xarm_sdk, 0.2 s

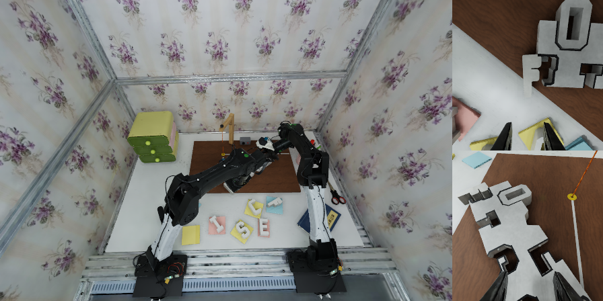R 475 -141 88, -9 80 -59, 99 11 0, 45. L 295 0 115, 21 15 -97, 62 -78 1, 32. Camera -124 35 866, 64 0 -77, -2 -100 -2
right.set_servo_cartesian([474.8, -141.1, 88.1, -179.9, -54.0, 96.2])
right.set_gripper_position(401)
left.set_servo_cartesian([294.9, -0.2, 114.8, 179.3, -14.7, 38.7])
left.set_gripper_position(279)

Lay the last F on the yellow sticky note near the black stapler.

right.set_gripper_position(376)
left.set_servo_cartesian([295.3, 1.1, 112.5, 179.6, -14.8, 38.7])
left.set_gripper_position(287)
